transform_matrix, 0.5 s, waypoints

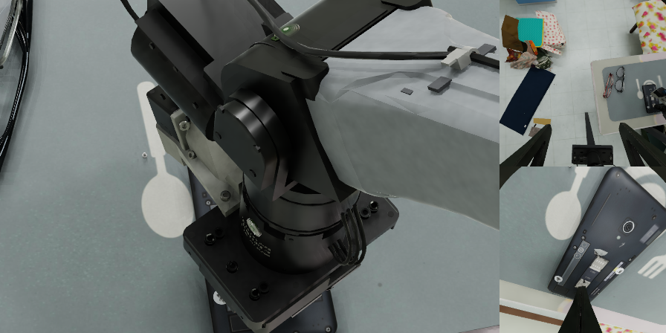R 247 -72 25, 1 -2 -100, 59 -81 2, 2. L 278 311 308, 47 1 -88, 3 -100 1, 92. Camera 6 1 682, 43 -8 -90, -4 -100 7
right matrix: 0.806 0.591 0.010 0.247 0.591 -0.806 -0.019 -0.072 -0.003 0.022 -1.000 0.025; gripper: 0.002
left matrix: 0.882 0.031 0.471 0.278 0.032 -0.999 0.008 0.311 0.471 0.008 -0.882 0.308; gripper: 0.092

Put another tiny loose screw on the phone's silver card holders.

right matrix: 0.806 0.592 -0.019 0.246 0.591 -0.806 -0.045 -0.075 -0.042 0.025 -0.999 0.013; gripper: 0.017
left matrix: 0.881 0.031 0.472 0.278 0.031 -1.000 0.008 0.311 0.472 0.008 -0.882 0.309
